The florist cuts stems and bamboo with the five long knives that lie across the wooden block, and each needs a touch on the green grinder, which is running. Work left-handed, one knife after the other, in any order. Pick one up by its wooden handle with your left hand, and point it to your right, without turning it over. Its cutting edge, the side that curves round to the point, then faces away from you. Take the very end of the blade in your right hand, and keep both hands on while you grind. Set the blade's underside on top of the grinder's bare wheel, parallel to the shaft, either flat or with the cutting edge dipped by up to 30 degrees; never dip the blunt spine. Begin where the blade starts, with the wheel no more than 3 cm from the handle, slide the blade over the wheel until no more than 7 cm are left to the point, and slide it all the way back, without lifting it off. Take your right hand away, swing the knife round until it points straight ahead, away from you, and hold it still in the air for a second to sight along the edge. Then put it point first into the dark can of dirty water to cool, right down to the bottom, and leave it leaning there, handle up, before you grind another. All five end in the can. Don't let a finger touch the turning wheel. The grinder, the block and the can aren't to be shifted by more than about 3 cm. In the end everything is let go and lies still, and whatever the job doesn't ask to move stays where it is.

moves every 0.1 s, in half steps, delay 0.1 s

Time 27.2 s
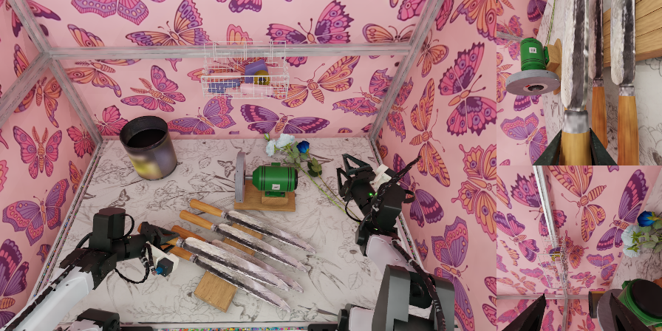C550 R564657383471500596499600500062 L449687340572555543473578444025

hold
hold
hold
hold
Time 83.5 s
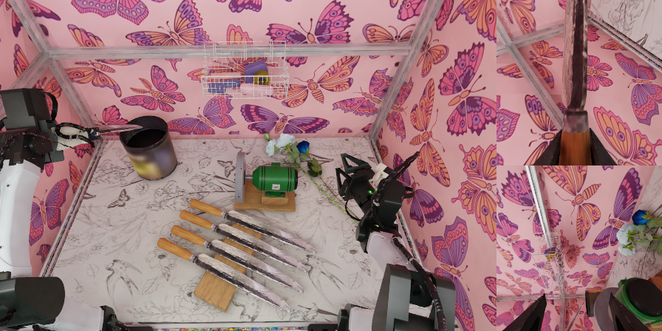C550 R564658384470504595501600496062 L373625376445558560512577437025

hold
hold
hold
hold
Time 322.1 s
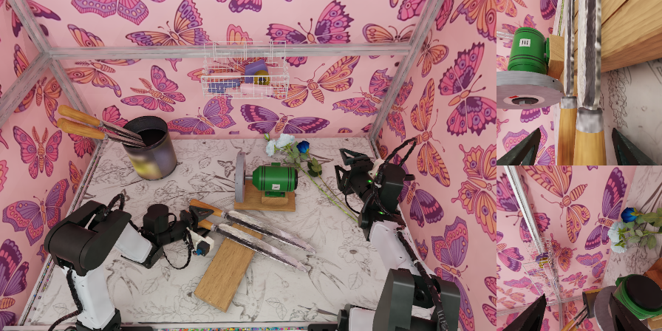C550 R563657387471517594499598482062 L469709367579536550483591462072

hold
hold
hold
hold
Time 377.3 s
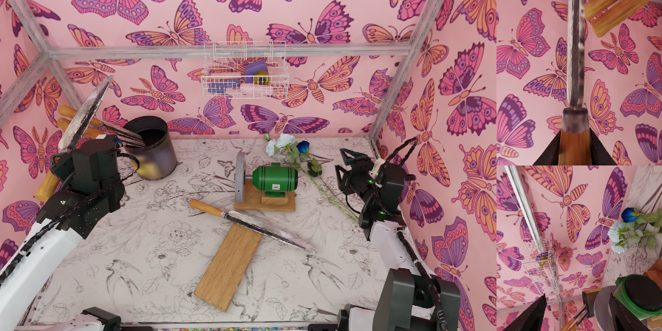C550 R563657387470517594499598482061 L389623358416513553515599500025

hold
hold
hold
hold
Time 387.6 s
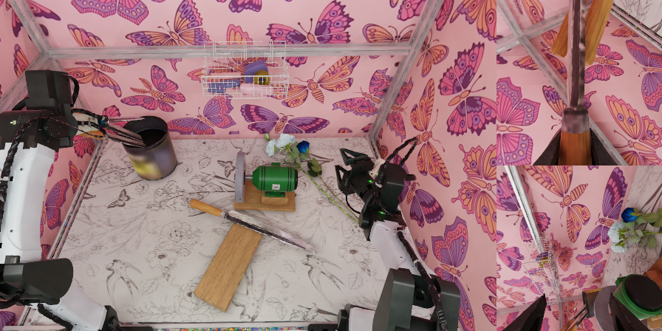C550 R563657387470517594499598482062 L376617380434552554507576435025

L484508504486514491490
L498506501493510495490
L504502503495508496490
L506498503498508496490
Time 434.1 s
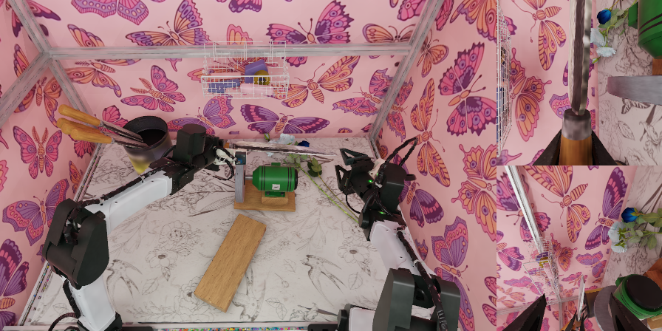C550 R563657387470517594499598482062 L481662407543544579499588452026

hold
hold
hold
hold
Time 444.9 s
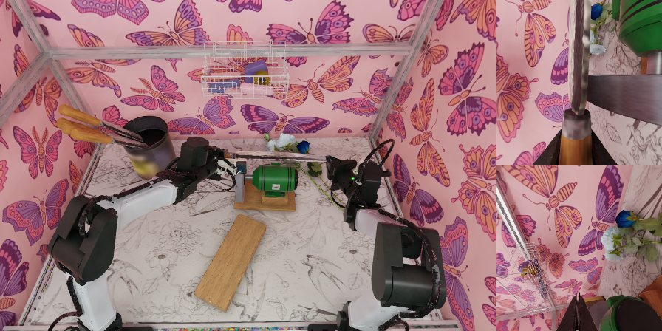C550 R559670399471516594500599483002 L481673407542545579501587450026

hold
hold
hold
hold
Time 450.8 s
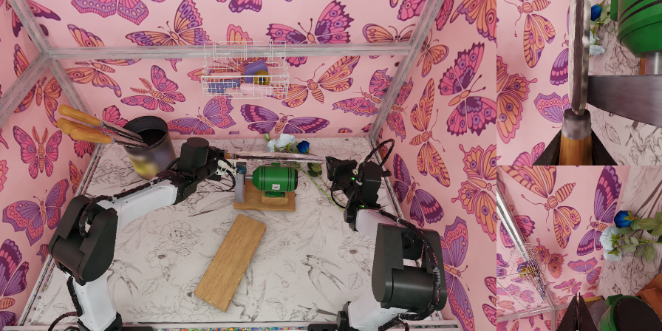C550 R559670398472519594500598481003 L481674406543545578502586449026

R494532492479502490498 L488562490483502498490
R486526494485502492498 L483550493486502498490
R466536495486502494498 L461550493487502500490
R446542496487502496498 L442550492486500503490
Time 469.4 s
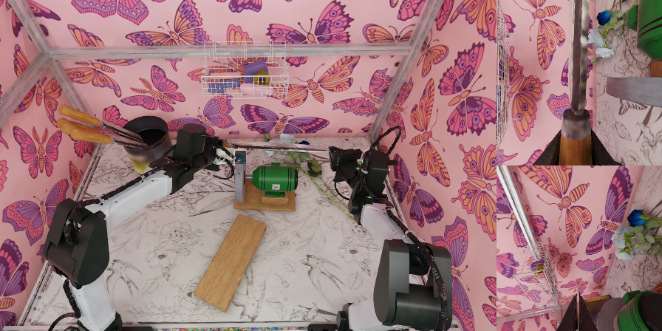C550 R559658398472518594499598481009 L481662407543545578501587450026

R502496495502500499540
R503492494504500500521
R509486470504500500514 L499504498
R517478446 L499504498
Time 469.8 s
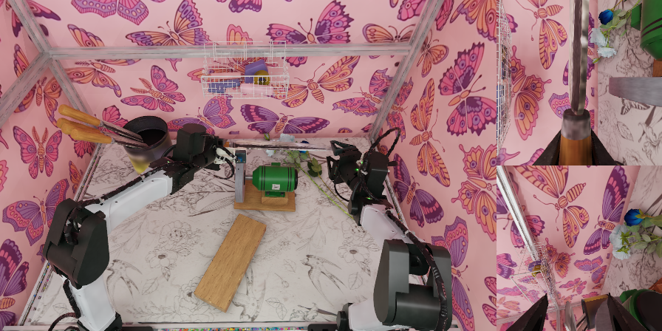C550 R559660397472520594499598479060 L481661407543544579501587451026

R523460427508500498500 L495492498
R522442421511498499500 L487482498496498502490
R513454446510494497500 L459470494495490507490
R504480469506492499500 L433458492496480513490
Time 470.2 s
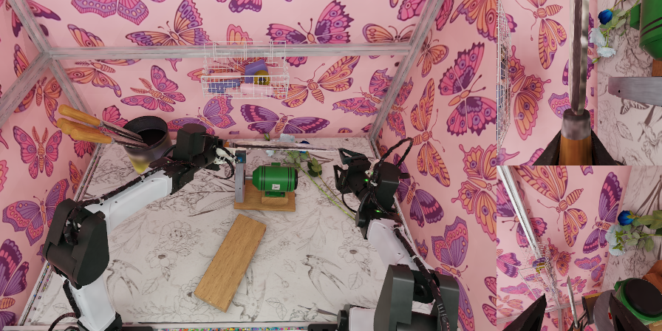C550 R563657387474518595498598480062 L481662407543545579501587450026

R494502497504492498500 L393452493498464522490
R491510509501494497500 L359454494497450529490
R495500512504496495500 L337460490497438533490
R496490509507496496500 L327468484494432537490
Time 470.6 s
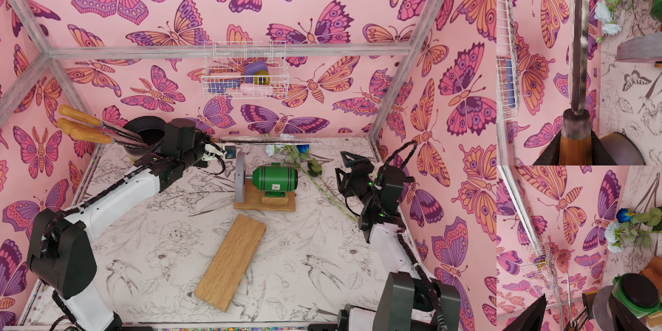C550 R564658386472519594497598479062 L470655405531547583500587450026

R496476505511496494500 L325468471493428538490
R496472505512496496500 L324462461494426537490
R497472504512496496500 L323450450497424533490
R497474504511496494500 L322440439501422529490
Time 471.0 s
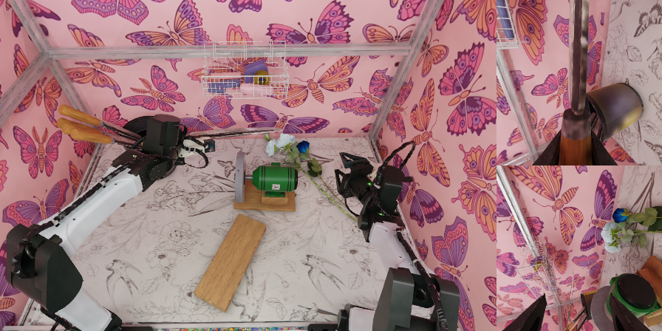C550 R564660386472521594497597477062 L447649402497550587501587450026

R497474504511498494500 L324430429507420526490
R497478504509498495500 L328424420512418523490
R499482503507500496500 L335422412515418519490
R499486503 L340420405518418518490
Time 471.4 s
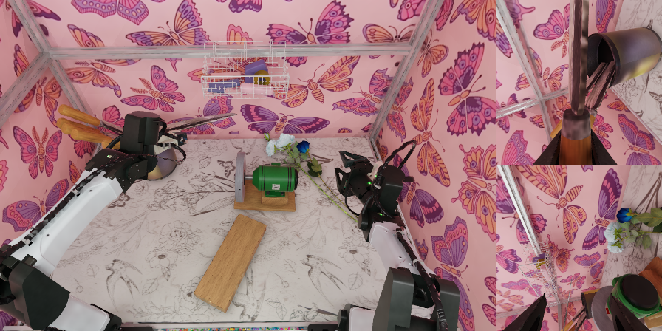C550 R564659386471519594499598480062 L421637392459542581507590457026

R501488502 L349418396522418516490
R500490500 L354418389526418516490
R500494500 L367420382530420514490
L375424380533422512490
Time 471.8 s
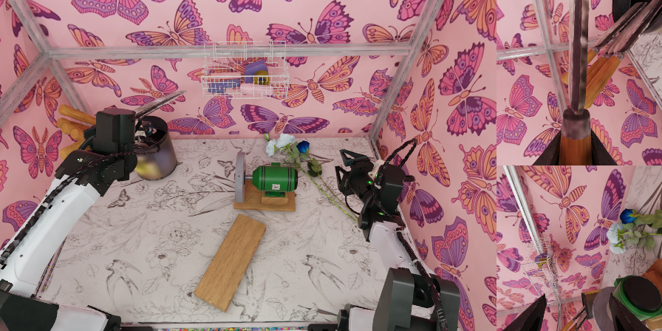C550 R564658387471517594500598482062 L400624379432530567515595473026

L395436390531430511490
L413446401528438510490
L438464424519450510490
L455478444512460510490
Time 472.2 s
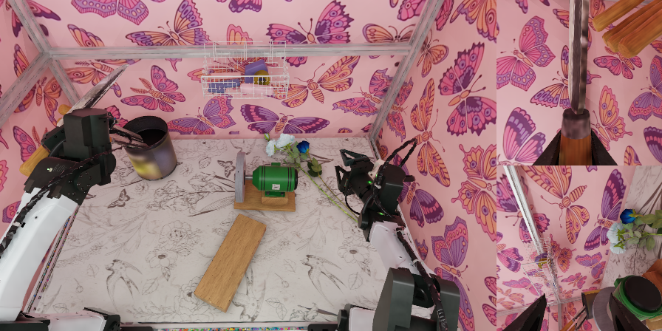C550 R564657387471517594500598482062 L386613365416518551519598496026

L471492466502470508490
L480502479497476508490
L485504485493480508490
L486506487491482509490
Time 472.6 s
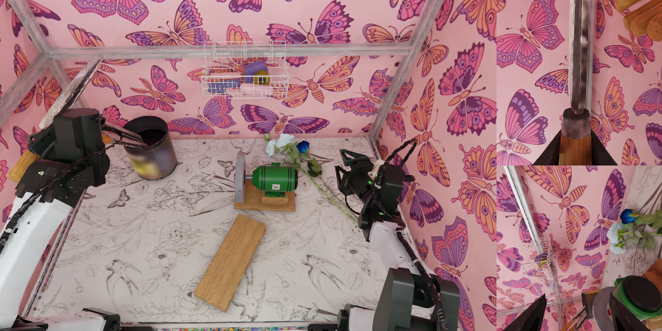C550 R564657387471517594500598482062 L383610361412515545519598505026

L487508489490484507490
L488508490490484507490
L489508492490484507490
L491508496490488507490
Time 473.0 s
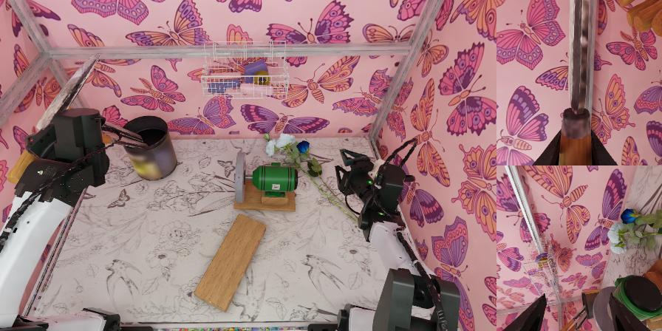C550 R563657387471517594500598482062 L382610359411514542518598505026

L495510498492492506490
L497506499493496504490
L499504498
L500506500
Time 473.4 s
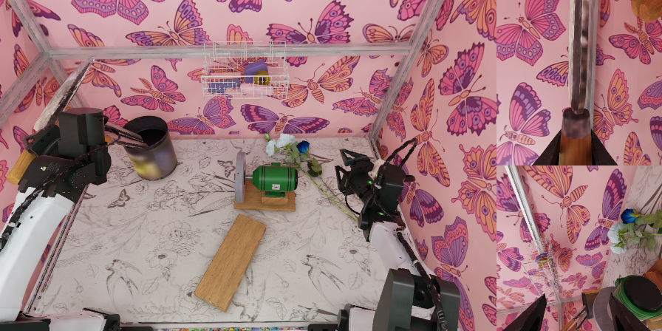C550 R563657387471517594500598482062 L381610359408513538515599503026

L501504502
hold
hold
hold
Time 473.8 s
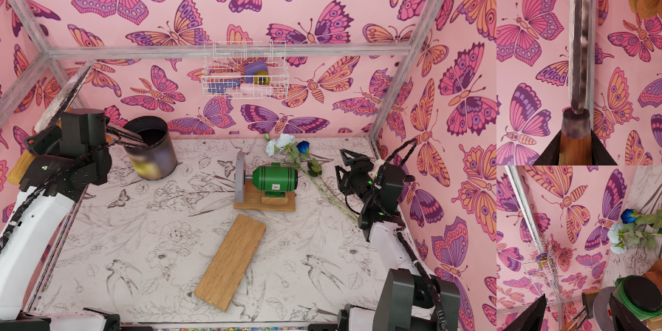C550 R563657387471517594500598482062 L381611359408513538515599502026

hold
hold
hold
hold
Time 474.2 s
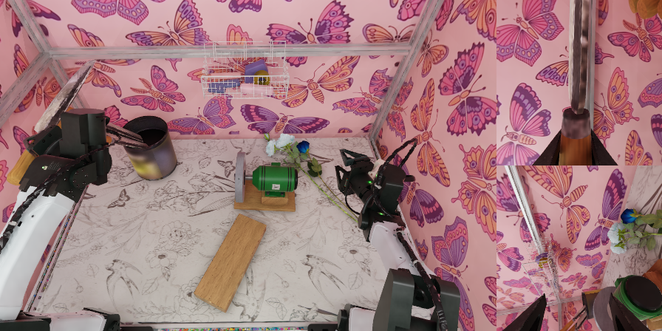C550 R563657387471517594500598482062 L381611359408513538515599502026

hold
hold
hold
hold
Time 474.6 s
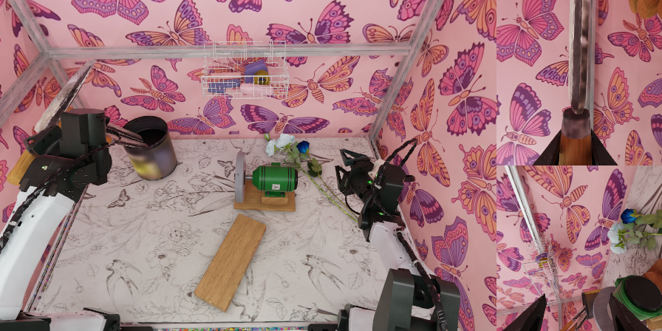C550 R563657387471517594500598482062 L381611359408513538515599502026

hold
hold
hold
hold
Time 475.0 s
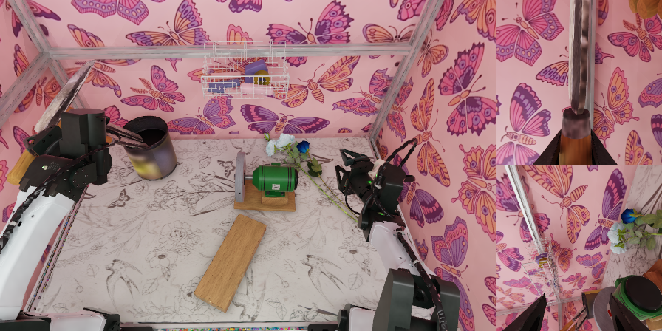C550 R563657387471517594500598482062 L381611359408513538515599502026

hold
hold
hold
hold
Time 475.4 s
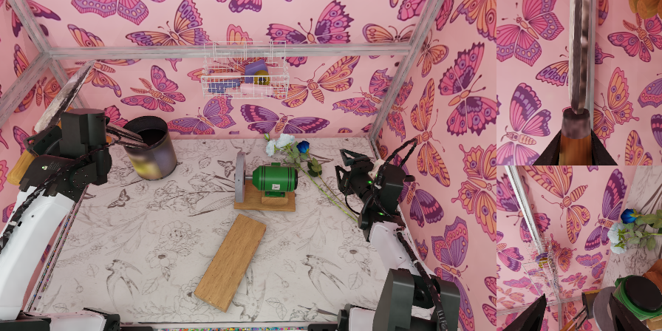C550 R563657387471517594500598482062 L381611359408513538515599502026

hold
hold
hold
hold
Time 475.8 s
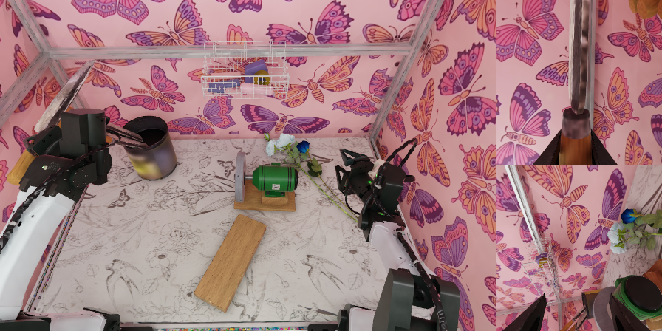C550 R563657387471517594500598482062 L381611359408513538515599502026

hold
hold
hold
hold
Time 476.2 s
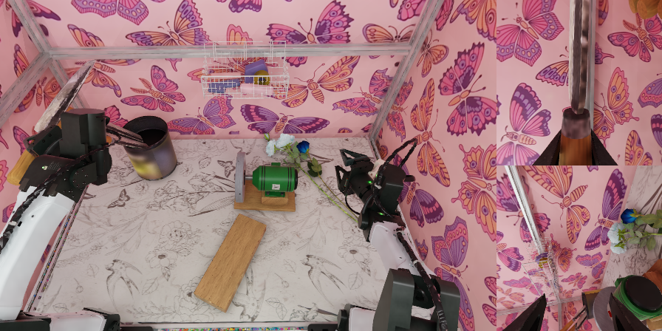C550 R563657387471517594500598482062 L381611359408513538515599502026

hold
hold
hold
hold
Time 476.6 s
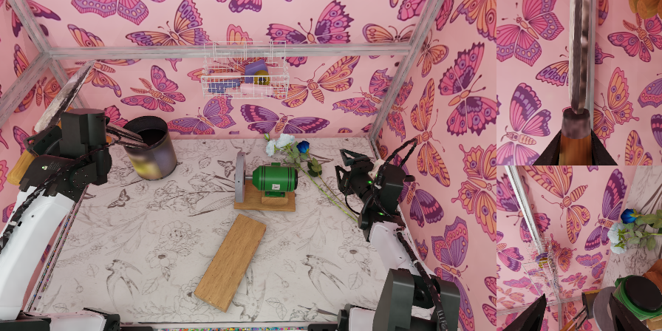C550 R563657387471517594500598482062 L381611359408513538515599502026

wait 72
L499506512485506501490
L500510522467512501490
L499508537450518503490
L498502544438522503490
L498496544434526503490
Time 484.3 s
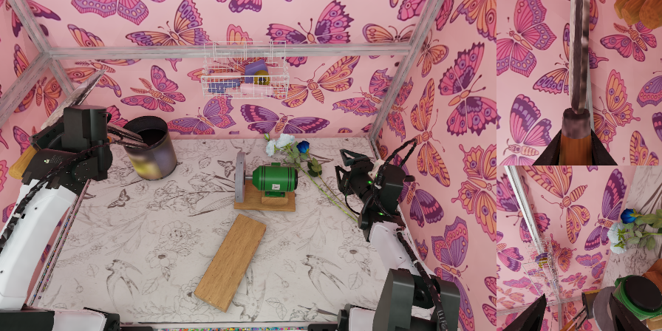C550 R563657387471517594500598482062 L381612363410518540514598489026

L497494542432528504490
L497500538432530504490
L496506536432532504490
L495514534434532503490
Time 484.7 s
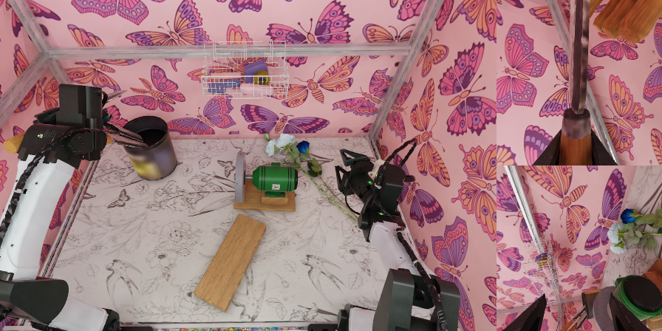C550 R563657387471517594500598482062 L381611372415529544511591461026

L496518531436534502490
L496516527445530502490
L496514522454526502490
L496506513469520500490
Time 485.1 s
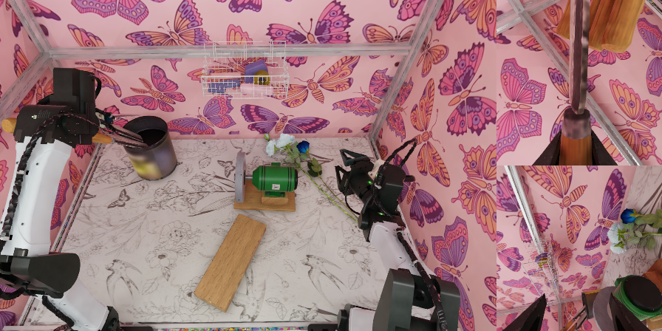C550 R563657387471517594500598482062 L380613378421541545505578438026

L497502506480512501490
L499498498488508502490
L499494494492506502490
L499494494494506501490
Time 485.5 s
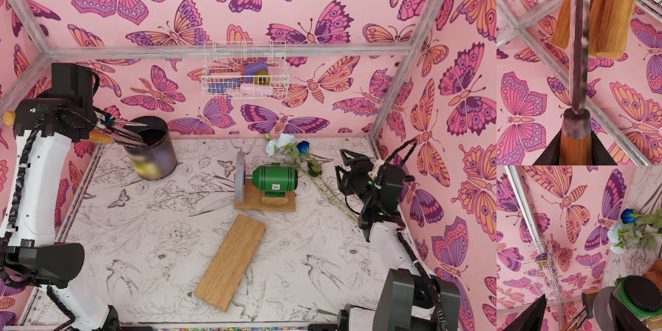C550 R563657387471517594500598482062 L379614380423545545502573432026

L499494494494504501490
L499494494495504503490
L498492492495504503490
L497494495
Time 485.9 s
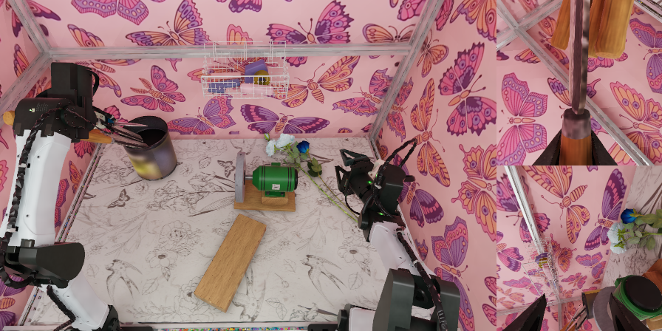C550 R563657387471517594500598482062 L379614380423545545501572431026

L497496495
L499494494
L500496496
L500496496
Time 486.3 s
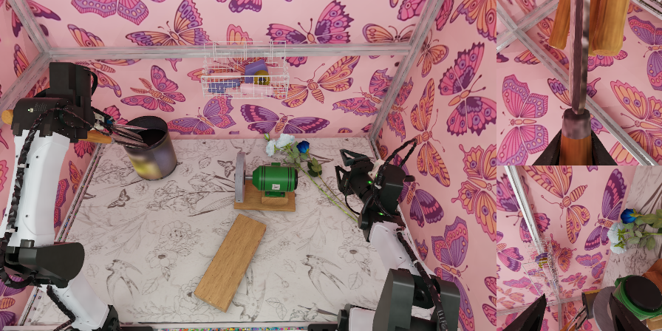C550 R563657387471517594500598482062 L379614380423545545500571429026

L501496497
L501496497
L501496497
L501496497
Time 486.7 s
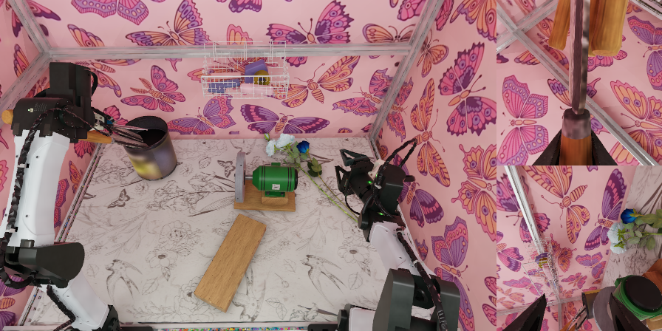C550 R563657387471517594500598482062 L379614380423545545500571429026

L500496496
L500496496
L501496497
L501496497
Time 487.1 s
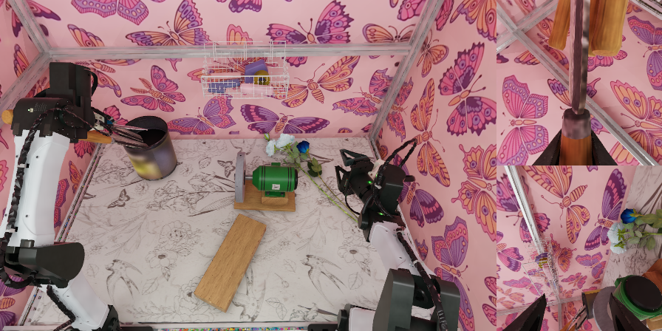C550 R563657387471517594500598482062 L379614380423545545500571429026

L501496497
L501496497
hold
hold
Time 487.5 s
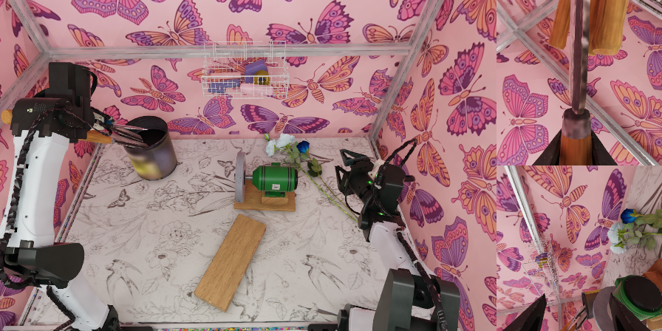C550 R563657387471517594500598482062 L379614380423545546500571429026

hold
hold
hold
hold
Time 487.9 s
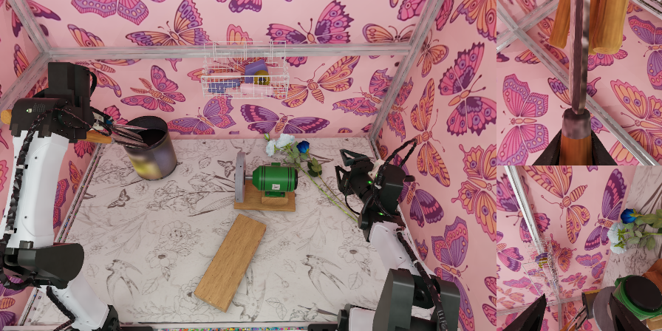C550 R563657387471517594500598482062 L379613380423545546500571430026

hold
hold
hold
hold
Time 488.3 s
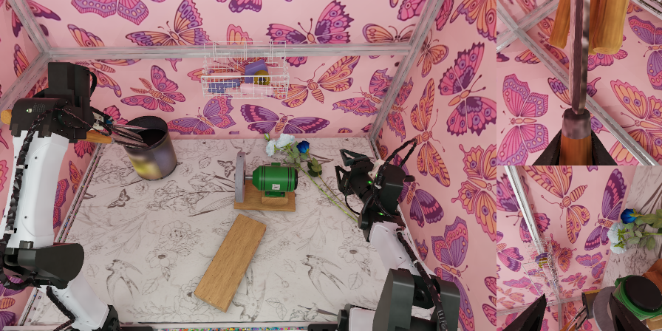C550 R563657387471517594500598482062 L379613380423545546500571430026

hold
hold
hold
hold
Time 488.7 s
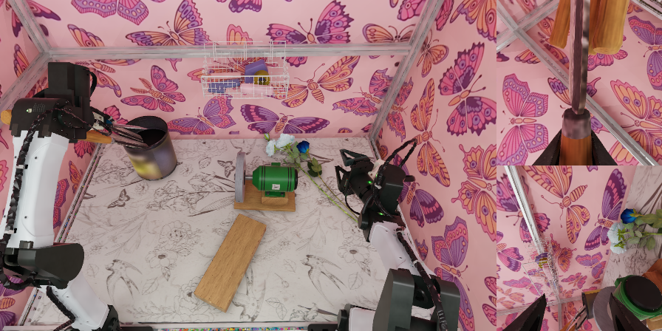C550 R563657387471517594500598482062 L379613380423545546500571430026

hold
hold
hold
hold
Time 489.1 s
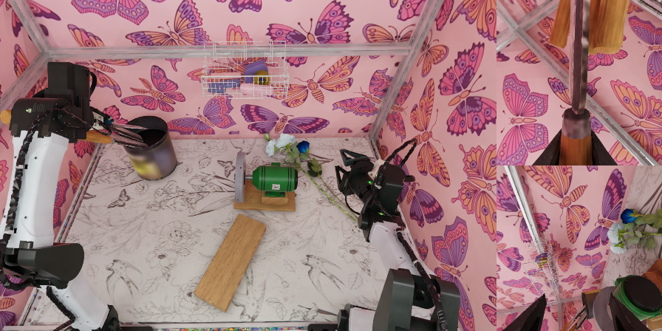C550 R563657387471517594500598482062 L379613380423545546500571430026

hold
hold
hold
hold
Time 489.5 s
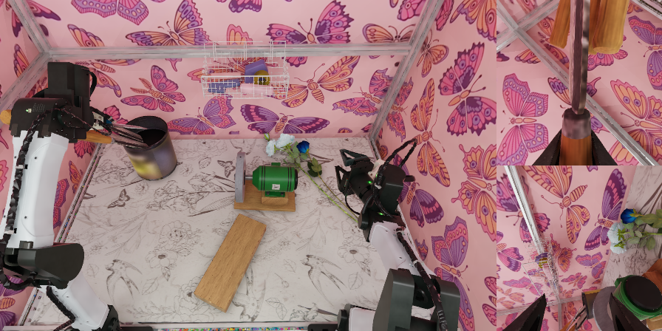C550 R563657387471517594500598482062 L379613380423545546500571430026

hold
hold
hold
hold
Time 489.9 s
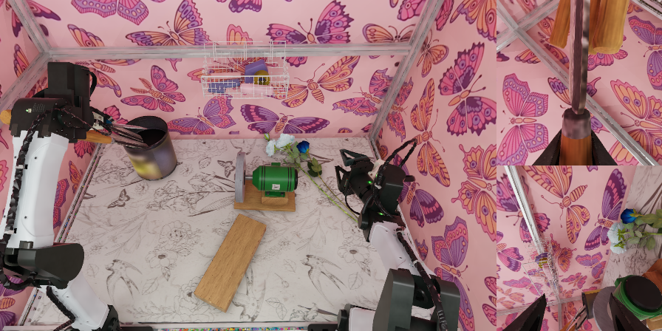C550 R563657387471517594500598482062 L379613380423545546500571430026

hold
hold
hold
hold
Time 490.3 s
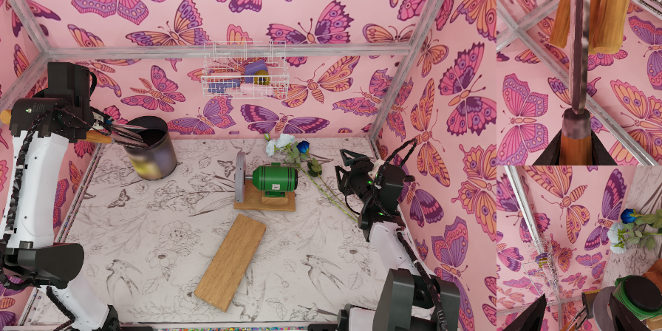C550 R563657387471517594500598482062 L379613380423545546500571430026

hold
hold
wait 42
L506506512494500505490
L516512526488502511490
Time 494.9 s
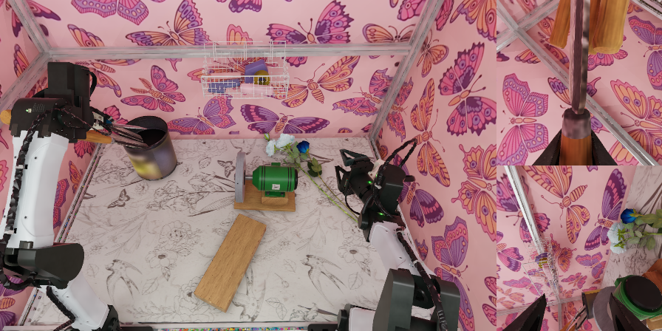C550 R563657387471517594500598482062 L379613380423545546500571430026

L527530544480504517490
L538550561470506520490
L545564569465508520490
L544566572469508518490
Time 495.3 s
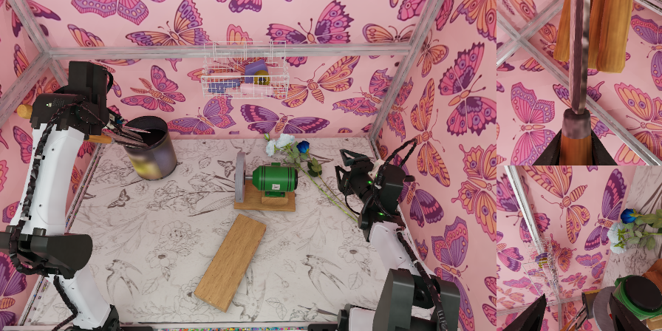C550 R563657387471517594500598482062 L383617387421543544494566425026

L538564561477506516490
L534558552482504514490
L525548543489502510490
L518548538493500508490
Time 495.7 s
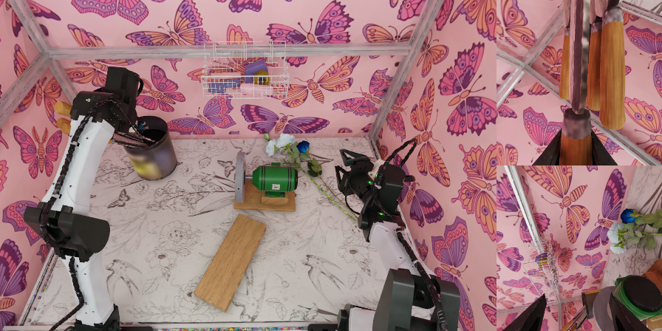C550 R563657387471517594500598482062 L391628397421544543488557419026

L515544533497498506490
L512542528
L513546525500498504490
L513554520
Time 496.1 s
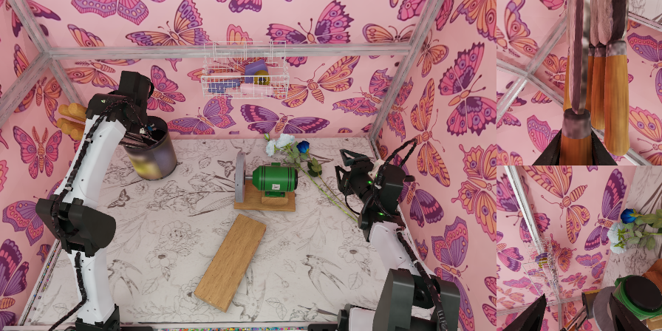C550 R563657387471517594500598482062 L393633403421543543487557419026

L513556516498496501490
L511548512
L509542509
L507550505498496501490
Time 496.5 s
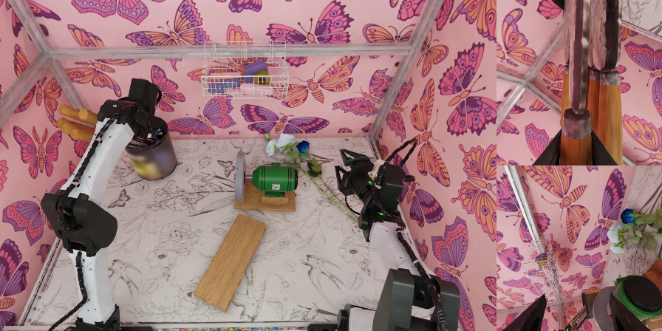C550 R563657387471517594500598482062 L395641405420543542487557419026

L507552501493498499490
L507544496490500498490
L505534497491502500490
L505530497491502500490
